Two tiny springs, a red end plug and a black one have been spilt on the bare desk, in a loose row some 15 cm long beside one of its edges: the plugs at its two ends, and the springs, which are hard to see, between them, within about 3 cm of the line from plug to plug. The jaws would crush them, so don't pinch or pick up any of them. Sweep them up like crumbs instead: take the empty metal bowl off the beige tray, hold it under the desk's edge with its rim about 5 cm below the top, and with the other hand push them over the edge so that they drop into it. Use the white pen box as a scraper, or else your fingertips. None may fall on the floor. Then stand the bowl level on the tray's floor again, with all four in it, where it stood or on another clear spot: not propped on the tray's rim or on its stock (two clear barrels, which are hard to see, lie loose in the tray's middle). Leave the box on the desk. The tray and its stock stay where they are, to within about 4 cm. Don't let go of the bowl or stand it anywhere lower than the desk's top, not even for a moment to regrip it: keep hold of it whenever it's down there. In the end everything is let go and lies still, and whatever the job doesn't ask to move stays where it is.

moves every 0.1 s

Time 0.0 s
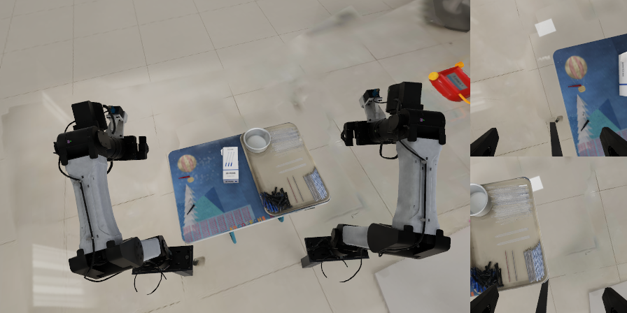C560 R589656357496587549600501505095 L415658348499587549600499503095

L507505502
L515510504
L526517507498500500500
L531518509
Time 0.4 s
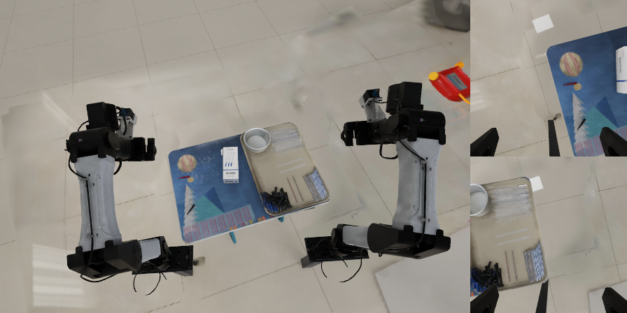C560 R589656357496587549600501505095 L421663349501589545600499500095

L531518511500497501500
L530518511501496501500
L529517512501495501500
L529518513501495500500
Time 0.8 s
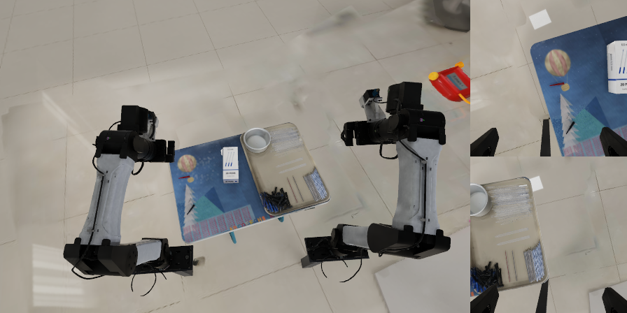C560 R589656357496587549600501505095 L433670352502590543600500497095

L529520514501494500500
L530523515500494500500
L531524515499495501500
L531523516499495501500
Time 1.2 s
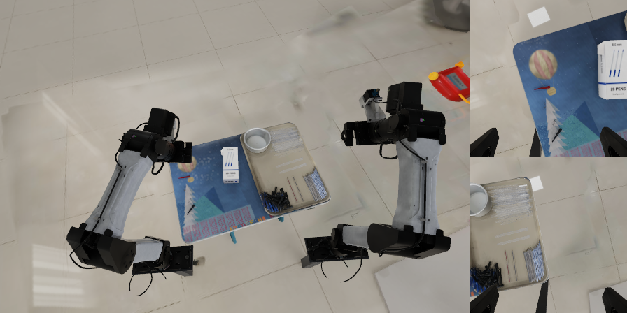C560 R589656357496587549600501505095 L445678355501591541600500497095

L530523516500495501500
L530524515500495501500
L531524514500495501500
L531524514499495500500
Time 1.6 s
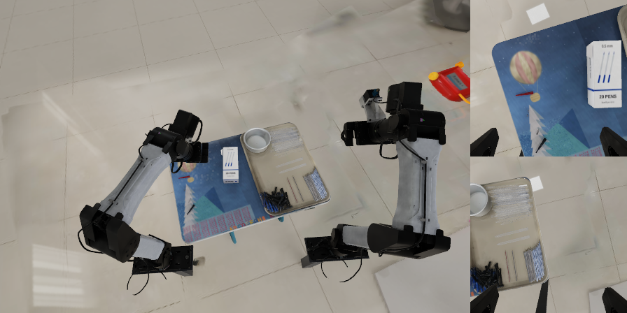C560 R589656357496587549600501505095 L457686359501592539600500498095

L532524514499496500500
L531524514499496501500
L533523514500496501500
L533522514500496501500
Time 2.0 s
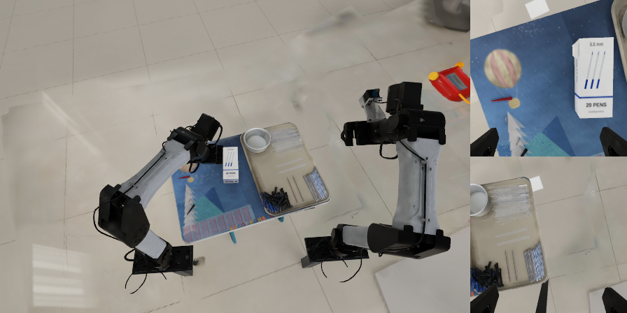C560 R589656357496587549600501505095 L468695361500594535600501498095

L534519516501497500500
L534517518501497500500
L534518517501497500500
L531518516501497500500
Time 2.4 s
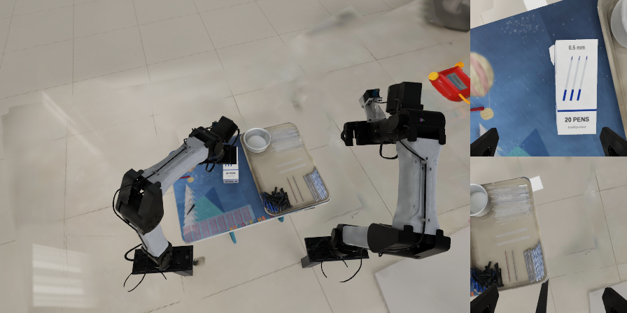C560 R589656357496587549600501505095 L479704365499594533600501499095

L521513511501497500500
L516511510502497500500
L513510509502497500500
L514511509
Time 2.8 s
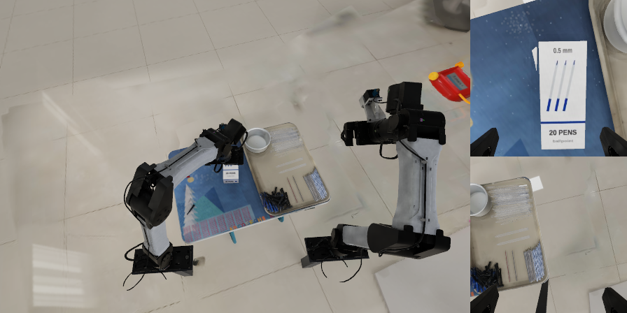C560 R589656357496587549600501505095 L484709366500594533600500500095

L513512508
L509508507
L506506507
L504505506
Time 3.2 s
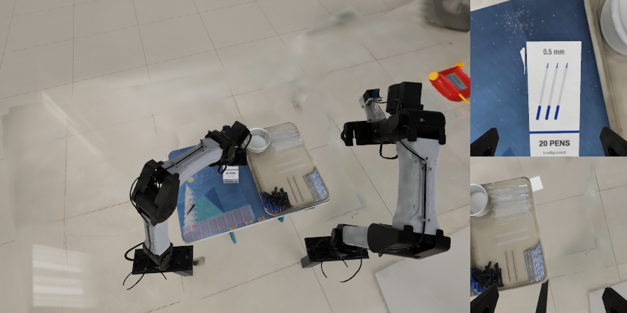C560 R589656357496587549600501505095 L487712367500594533600500500095

L503506505
L503509503
L502511502
L501512501499500503500
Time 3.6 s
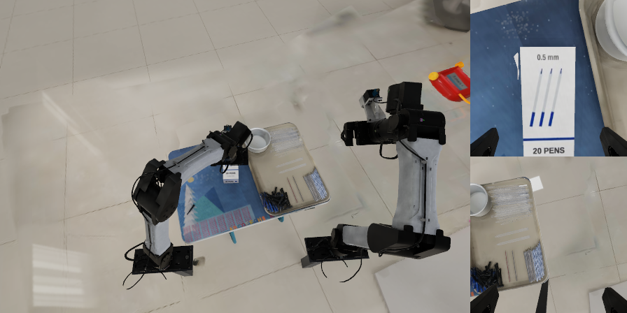C560 R589656357496587549600501505095 L489713369501594535600498500095

L499510500499499503500
L497508499499499503500
L497506498499499503500
L497505498499499503500
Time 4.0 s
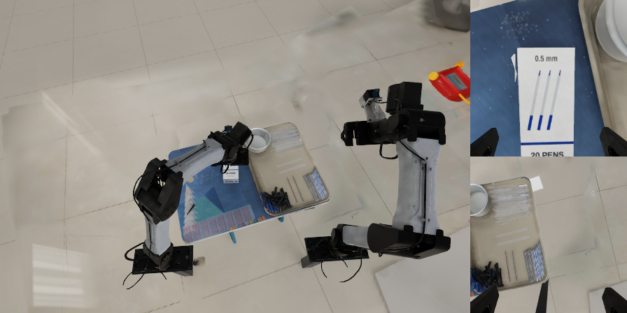C560 R589656357496587549600501505095 L489714369501594535600498501095

L497505498499499503500
L497506498499500503500
L497506498499500503500
L497506498499500503500
L496506497499500504500
L496506497499499504500
L496506497498499503500
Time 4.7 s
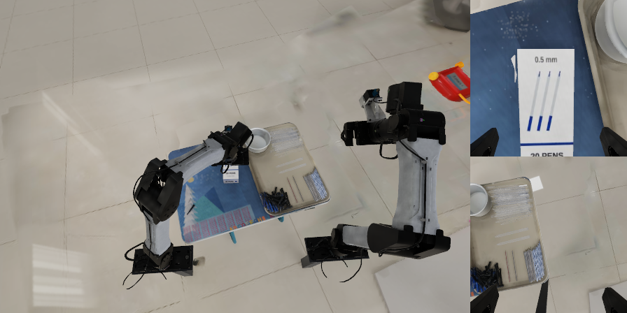C560 R589656357496587549600501505095 L489714369501594535600499501095

L496506497498500503500
L496505497498500503500
L496505497498500503500
L496505497498499503500
R495503502500499500500 L496510499498499503500
R490506504500497500500 L496514500498499504500
R479513509500495499494 L495522503498499504500
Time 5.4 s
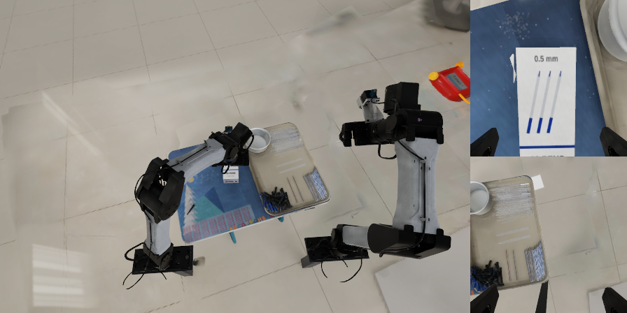C560 R587658357495587548600501508094 L489716369500594534600500501095

R473516513501493499494 L495527504498499504500
R468518517503493499491 L495529504499499503500
R468517519504493499494 L496528503
R467516521505493499492 L496523503
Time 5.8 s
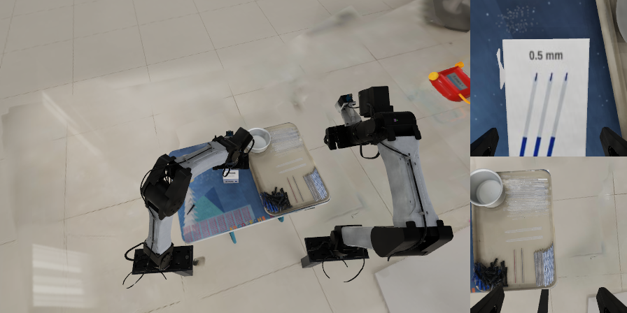C560 R576665360490588546598501520083 L489724369498595533600501501095

R467515522505493499495 L497518504
R467517523504494499492 L497513504501500502488
R466520524504494499494 L496510503500500502488
R465521524504494499492 L495508502500500502478
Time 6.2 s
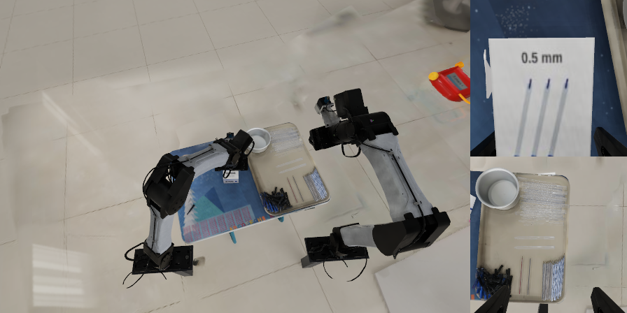C560 R565672365487588546595499530074 L490727370499594534600501501080

R465520524504493499495 L494507501499499502485
R465519524504493500492 L494506500499499503478
R464520524504493500495 L495506500499500503486
R464520523504493500492 L496505500499500502485
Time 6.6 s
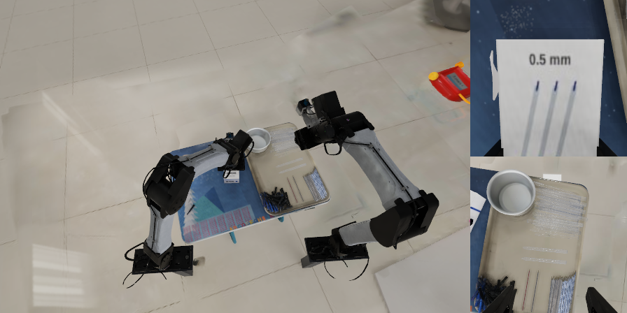C560 R554679370483588545592497539064 L489728370499594534600501501061

R463520523504492500495 L496504500499500502486
R463520523504492500492 L496501500499500502485
R463521522504491500494 L496498500499500502485
R462521521504491499492 L496492500
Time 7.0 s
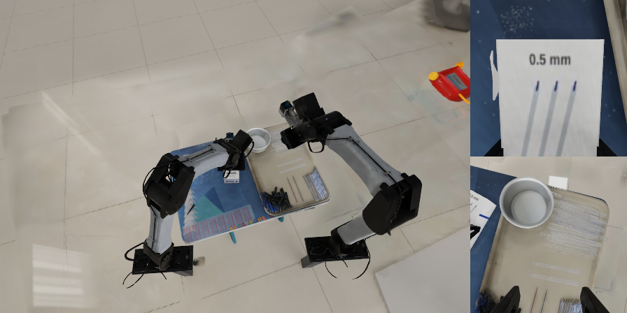C560 R542686376479587544588496548055 L489728370499594534600501501061

R462521521504490499495 L496485500
R461521521504490499492 L495476500
R461519522504490500494 L495468501500501501490
R459515523505490501492 L491462503501504501490
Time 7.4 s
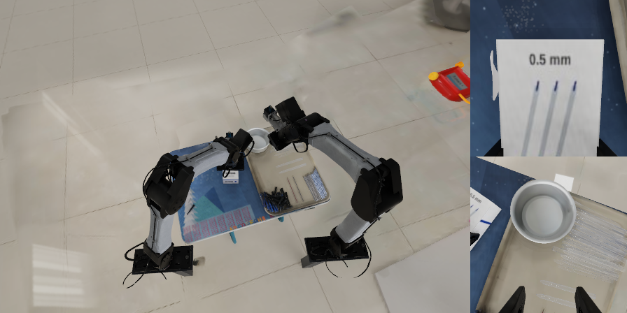C560 R532696380477588541582495556045 L488726369496595531600504500061

R458512525506489501495 L488457504502506499490
R457511524507489501492 L480456505503511498490
R457513523506489501495 L476458505503515497490
R461515519505490501494 L471466503503519498490
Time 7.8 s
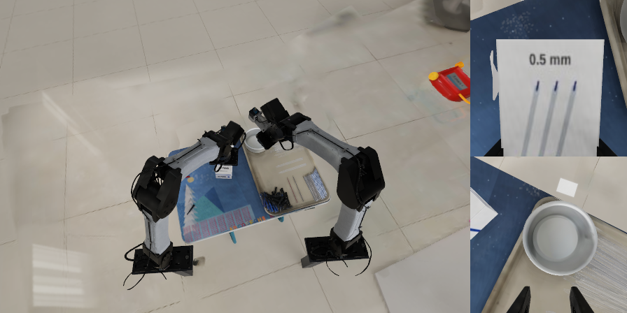C560 R520702386474588541576493564036 L481717371500594533600503492061

R465514516505491502500 L470476498501521499490
R473511512504493502500 L477483497500519499490
R477508509504495502500 L484483499501518498490
R480505507504496503500 L488483500502516497490
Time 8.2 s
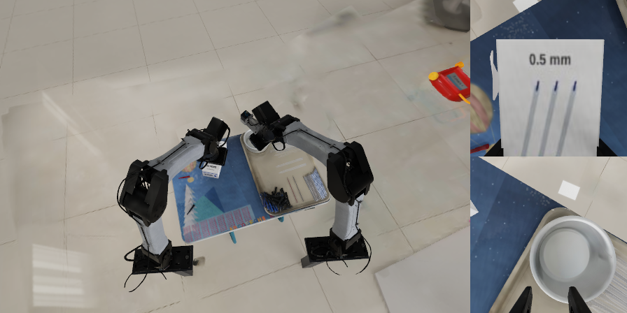C560 R514708388472587540573491568034 L472715371504595530597503477061

R482505505503497503500 L489482500503514497490
R485506504503497502500 L491482501503512497490
R487508503501498501500 L494483501503511497490
R489510502 L496484501503510497490
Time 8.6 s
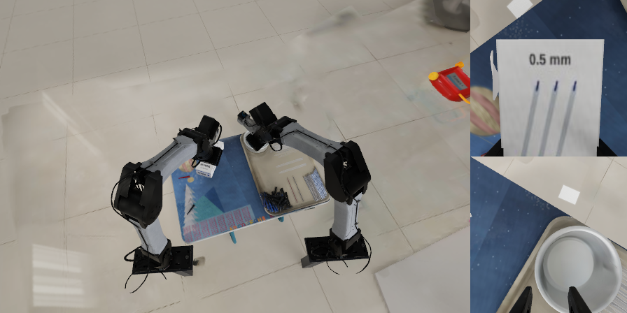C560 R511708389471586542572491569034 L468713371507595530595503468061

R490511501 L495485500503509497490
R491510501 L494484500503508497490
R491508501 L495484500503507497490
R493508500 L498484501503505497490
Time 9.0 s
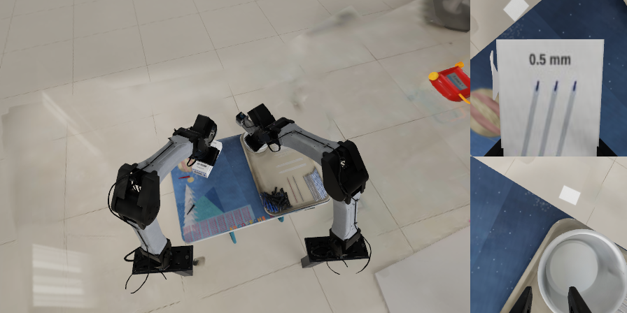C560 R510710389470586542571491570034 L466713371509595529593502463061

R494508499 L501486500503504497490
R496509499 L502487499503503497490
R496509499 L502487499503502497490
R496509499 L502486500503502497490
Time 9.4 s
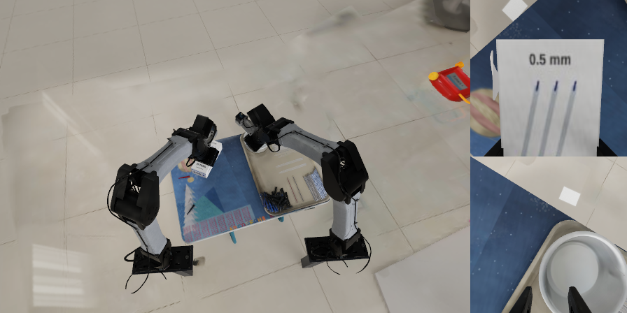C560 R509709389470585542571491570034 L466713371510595529592502461061

R496509499 L502486502503501497490
R497509499 L502486502503501497490
R497509499 L502485502503501497490
R497508499 L502485502503501497490
R497508499 L502485502503501497490
R497508499 L502485502503501497490
R497508499 L502485502503501497490
R497508499 L502487502503501497490
R497508498 L502489502503501498490
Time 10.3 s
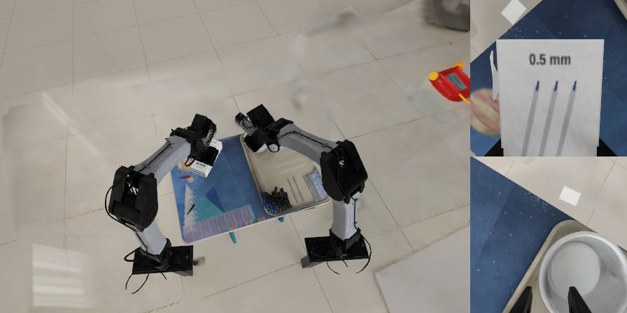C560 R509711389470586542571491570034 L466710370512595530592501460061

R498505499 L502494502
R499502500 L501497502
L501498502
L501498502
L501498502
L501498502
L501498502
L501498502
L501498502
L501498502
L501498502
L501498502
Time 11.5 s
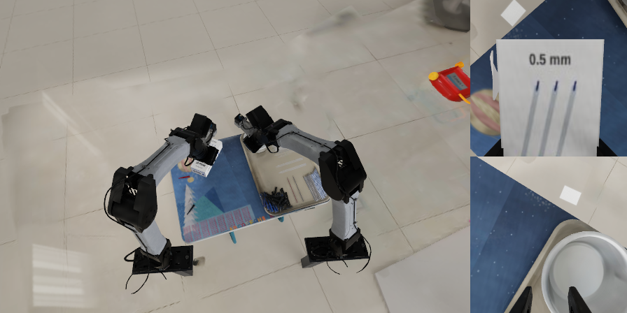C560 R509712389470586542571491570034 L466710370512594531592501460061

R499504501 L498499502500502500490
R497509502 L495499502500504500490
R496517503 L489501501500509500490
R495524503 L485503500500512500490
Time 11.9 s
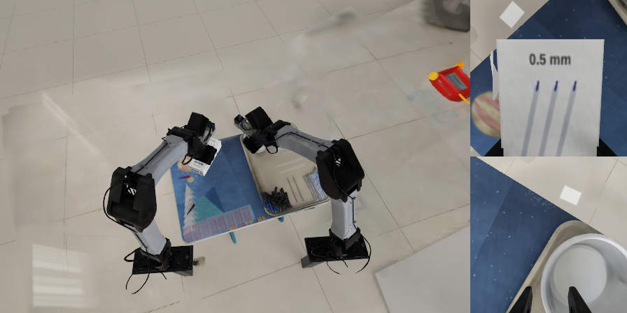C560 R508715390470586541571491570034 L464709372514594531590501456061

R496526502501499501500 L481505498500517500490
R496524502 L479507495499520500490
R496517502502499501495 L478511493499523500490
R495510504502499502495 L479513491498525500490
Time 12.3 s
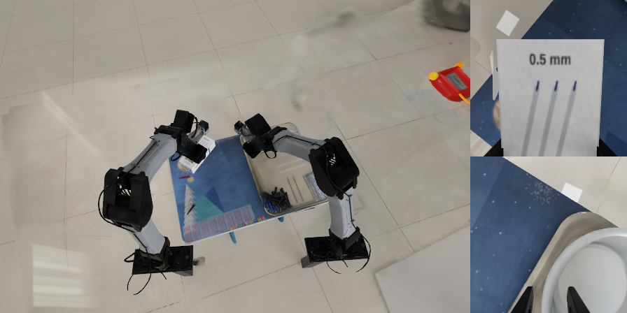C560 R508724390470586541571491570031 L455709374519594530582502443061

R495504503502500502488 L480514489497526500490
R497501502502500501490 L481514489497527500490
R498501500501499501484 L481516488496527500490
R498501500501499500489 L481517488495527500490
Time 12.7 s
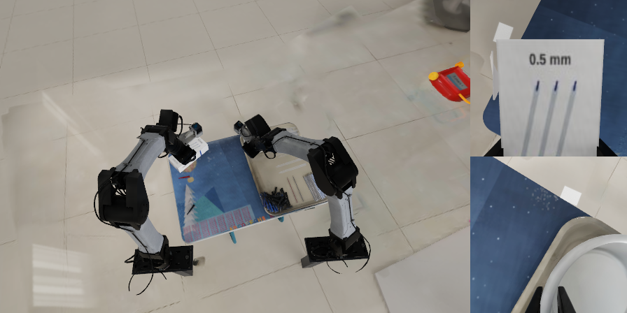C560 R507724391469585542571491570014 L447709374524593528568505427061

R499501499500499500491 L482518488494527499490
R499502498500499500494 L482518490494527499490
R499499498500499500489 L484518490494527498490
R499496498500499500489 L485518489494526498490
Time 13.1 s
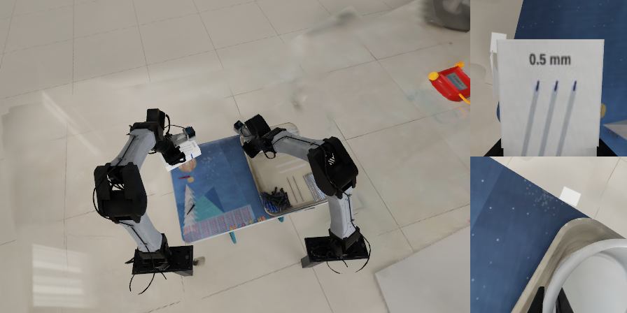C560 R507724391469585543571491569012 L438711374527594522550506413061

R499489498500499500489 L490520488494523498490
R499482498 L493522487493520497490
R499470498 L498524487493515496490
R499458497 L501526488493511496490
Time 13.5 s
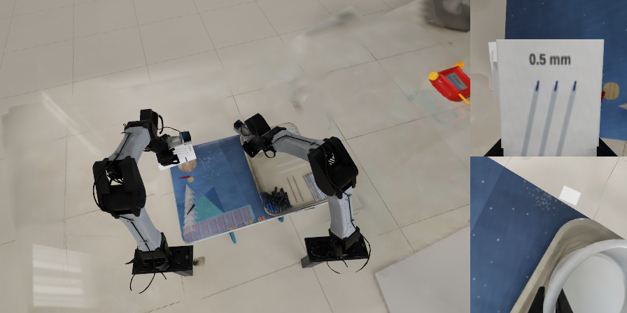C560 R507723391470586542571491569011 L433714374529594517534507406061

R498448493 L505527488493507496490
R497440489 L507528488493504496490
R494438482 L508528487493503496490
R493442478 L508527486492502495490
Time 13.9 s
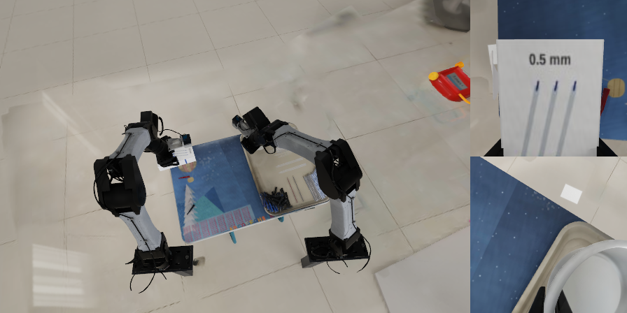C560 R506712388470586540571492570011 L433717374529594516531507405061

R495454479 L508524487492501495490
R497463481 L508521487492501495490
R500468485 L507520486492501496490
R500468486 L507519485491501496490
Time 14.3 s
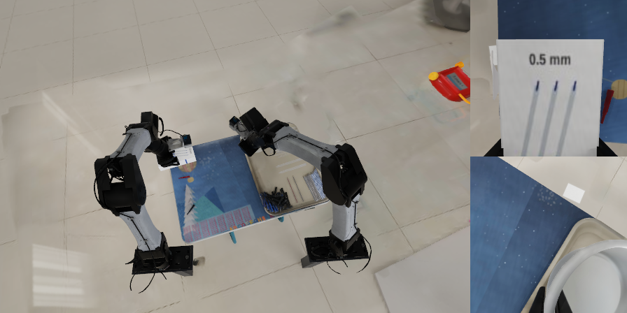C560 R504707382469587539570493571011 L433718375529594517530508405061

R499468487503501501490 L507519484491501496490
R500470489503501501490 L507519484491500496490
R502475493503501501490 L507519484491500496490
R502475495503501501490 L507519484491500496490
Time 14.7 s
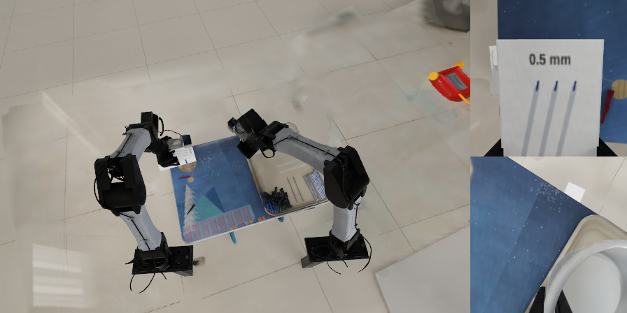C560 R503705379470587538570493571011 L433718375529594517530508405061

R501473494504501502490 L507519484491500495490
R500472492504501502490 L507519484491500496490
R499470491504500502490 L507516486492500496490
R501473494504500502490 L506512489493500497490
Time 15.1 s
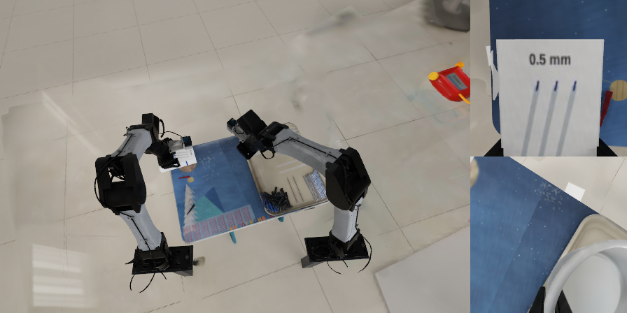C560 R502703377470587539570493571011 L433720374530594515530506405061

R503477497504501502490 L506511489494500497490
R503478499504501502491 L506511489494500497490
R503479499504501501490 L505511490494500497490
R503479499503501501491 L505511490494500497490
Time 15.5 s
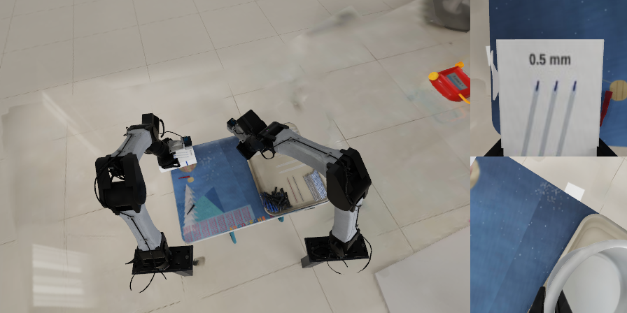C560 R502703376470587539570492571011 L433720374530594515530506405061

R503479498503500502491 L506511490494500497490
R502479499503500502490 L506511490494500497490
R502478499504500502491 L506511490494500497490
R501478499504500502491 L505511490494500497490
R502478499504500502491 L505511490494500497490
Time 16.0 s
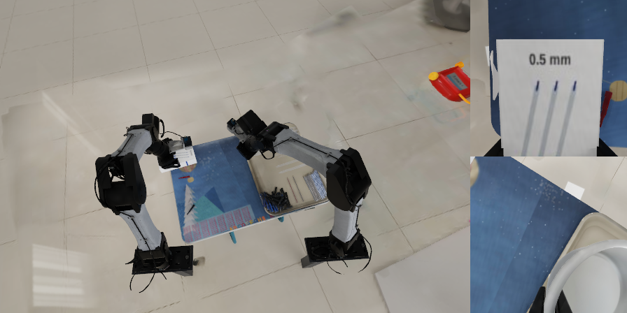C560 R503703376471587539570492571011 L433721374530594515530505405061

R502478499504500502491 L505510490494500497490
R501478499504500502491 L505508491495500497490
R501478499504500502491 L505507491495500497490
R502478499504500502491 L504508491495500498490
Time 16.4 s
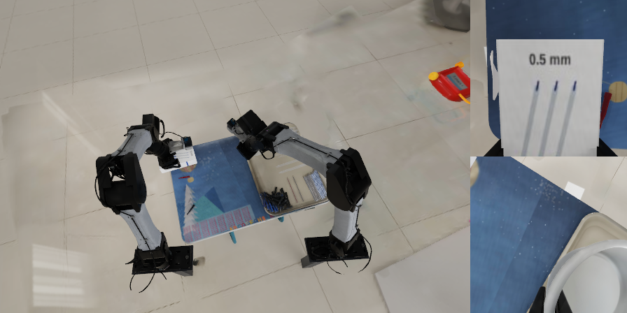C560 R503703376471587539570492571011 L434721374531594514530505405061

R502478499504500502491 L504508491495500498490
R502478499504500502491 L504508491495500498490
R502478499504500502491 L504508491495500498490
R502478499504500502491 L504508491495500498490
R501481500503500502491 L504508491495500498490
R500488500 L503507491496500498490
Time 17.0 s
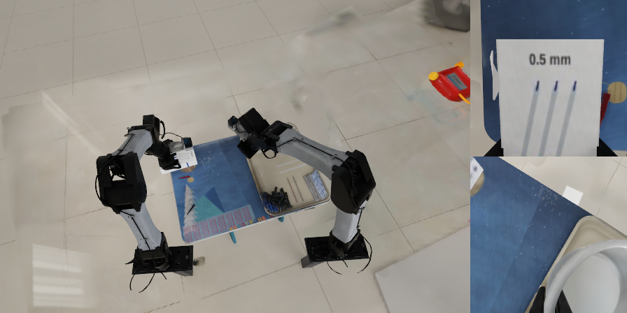C560 R503698376469586541571492570010 L434722373532594513530503405061

R500496501 L502504493497500498490
L501501496
R499498501 L501499499
R499498502
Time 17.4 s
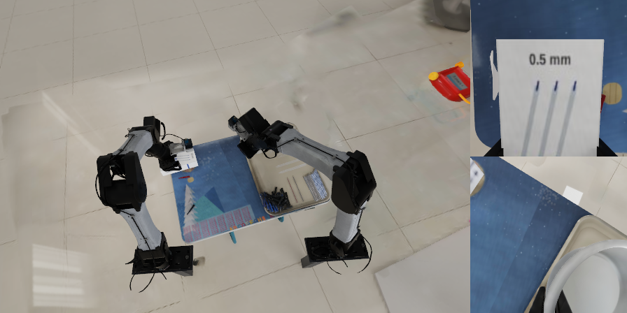C560 R503698375469586541571492570010 L435723372533594511530501405061

R498498502
R498498502
R498498502
R498498502
R498498502
R498498502
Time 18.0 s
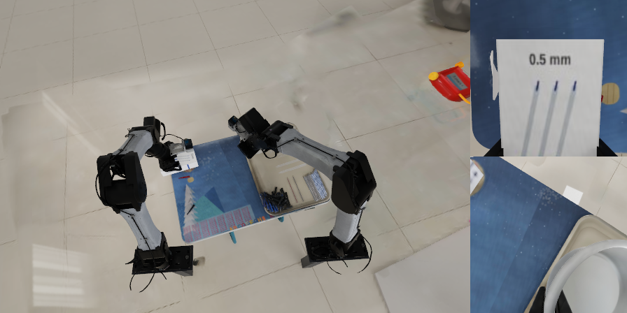C560 R503698375469586541571492570010 L435723371533594510530500405061

R498498502
R499498502
hold
hold
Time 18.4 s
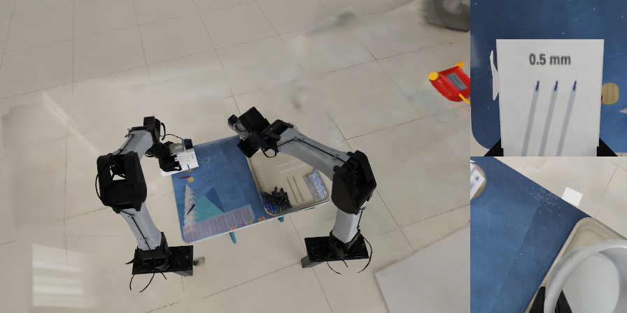C560 R503697376469585542571492570010 L435723371533594510530500405061

R500503500
R500503500
R498503492500498499491 L500501501
R497504484501496499491 L500502501
R495505470501493499491 L500505501
R495505461501491499491 L500509501
R494503459502489500491 L500511501
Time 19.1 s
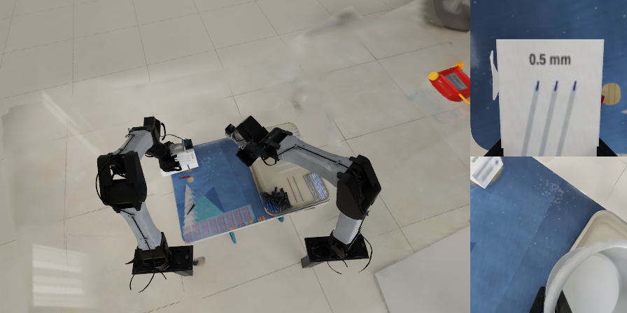C560 R501698366468586539565491575010 L435724371533594510530500405061

R492502461503489501491 L500514501
R493504461503489500491 L500513499500500500506
R493505461503489500491 L500512498
R493506461503489500491 L502508494500500500514
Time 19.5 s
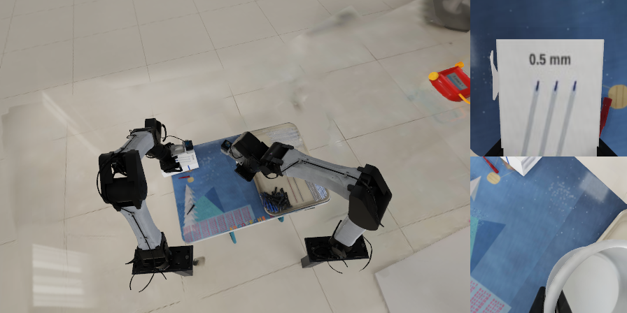C560 R498699352463586535556490582010 L435727372533594510530500405063

R493505461503489500491 L503506490
R493505462503490500491 L505503483
R493505461502490500491 L506499478501500501490
R494506461502490500491 L508495473502500502490
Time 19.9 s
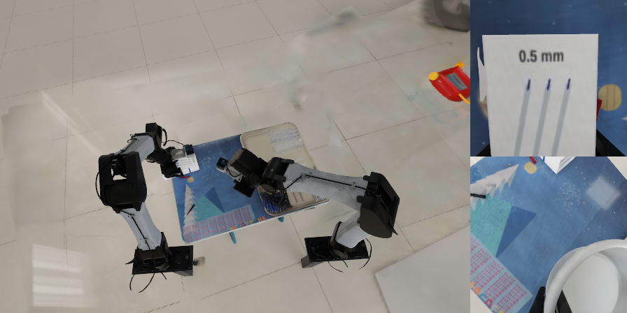C560 R495699338460586532545488589010 L435729367534594509530498405068

R494507461502490500491 L509494470502500501494
R494507461502491501491 L510496470
R494507461502491501491 L511497471
R494507462502492501491 L511499471
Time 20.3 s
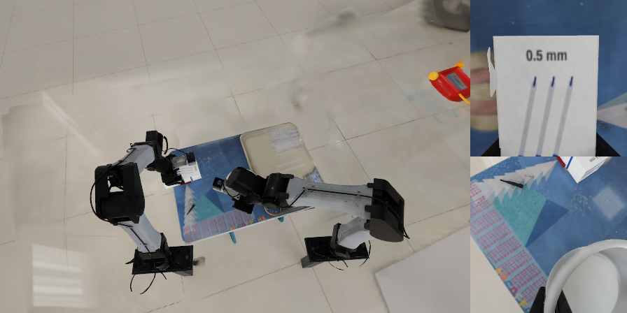C560 R493700323456586528532486594010 L438728358534594510530499405065

R494507462502492501491 L511499470
R494508462502492501491 L511499469
R495508462502492500491 L511500469
R495507463502492501491 L510500470500497502500
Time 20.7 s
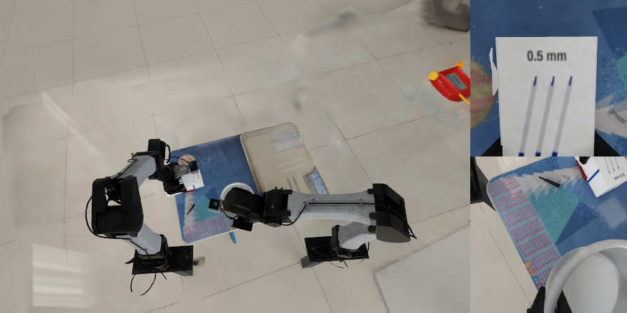C560 R490702309453585524520485597010 L441727349534593511530500404065

R495507463501492501491 L508501471500495502500
R495508463501493501491 L505501473500489502500
R495508462501493501491 L503502475499484502500
R494509462502493500491 L501502479499478502500
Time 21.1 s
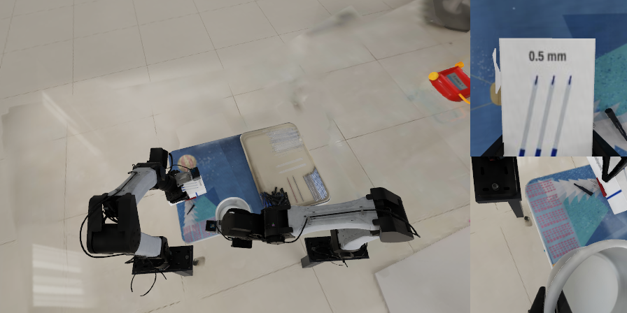C560 R488702295450584519509484598010 L444726341534593514538500408065

R494511463502493500491 L499503481499474503500
R494513464502493499491 L498504482499472504500
R492514464502493499491 L498504483499470504500
R491518465502493500491 L499505484499469504500
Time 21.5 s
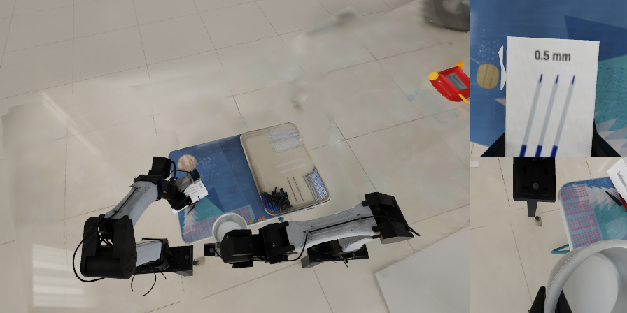C560 R487704282449585514498482598010 L446726335530593521559499419065

R489520465501493501491 L499505484499468503500
R488526470501494501491 L499505484499467503500
R490534475501495501491 L498504487500467504500
R493542482501497501491 L500504488500468504500
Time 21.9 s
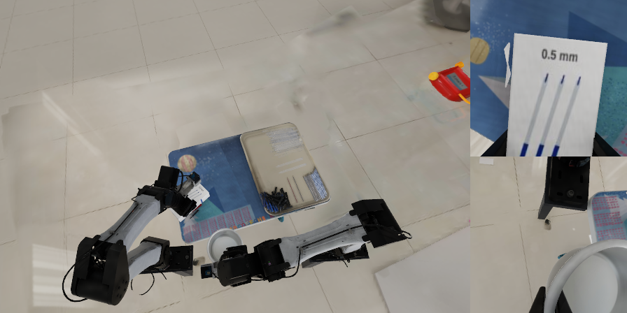C560 R484710271447584510489481598010 L449726329524593526578498437065

R496548487 L501504488500468504500
R497551493 L504504489500473504500
R496551497 L507504489500476503500
R496550500 L510505490501482503500
